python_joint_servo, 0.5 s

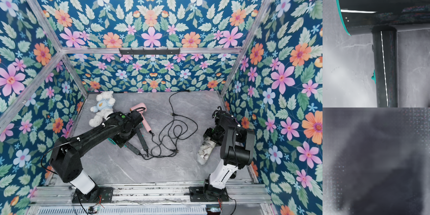R joints -17 102 65 -56 -4 20, 286 -375 28, -6 8 -99, -59 -81 -3, 71. L joints -39 96 78 -72 -16 -90, 261 158 122, 16 23 -96, 78 -62 -2, 72. Camera -109 -48 883, 62 -1 -78, -1 -100 1
right.servo_j([-0.293, 1.779, 1.143, -0.978, -0.078, 0.354])
right.gripper.move(0.071)
left.servo_j([-0.677, 1.669, 1.363, -1.263, -0.286, -1.569])
left.gripper.move(0.072)

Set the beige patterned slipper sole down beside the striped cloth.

right.servo_j([-0.289, 1.818, 1.129, -0.956, -0.056, 0.334])
right.gripper.move(0.090)
left.servo_j([-0.664, 1.667, 1.346, -1.232, -0.290, -1.546])
